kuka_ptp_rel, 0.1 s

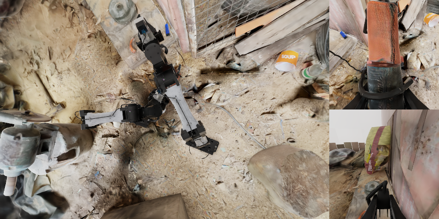R joints 45 111 121 -11 1 0, 415 187 467, 72 70 -1, 70 -72 0, 21. L joints -63 52 48 -40 -37 -30, 210 48 222, 80 -24 -55, -29 -96 0, 52. Camera 158 -122 1091, -5 17 -98, 34 -92 -18

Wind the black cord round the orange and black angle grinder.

R: PTP_REL {A1 0.57, A2 -3.59, A3 -4.70, A4 1.17, A5 0.15, A6 -0.13}
R: GRIP(0.0)
L: PTP_REL {A1 6.28, A2 1.10, A3 -0.36, A4 4.51, A5 5.20, A6 4.58}
L: GRIP(10.5)
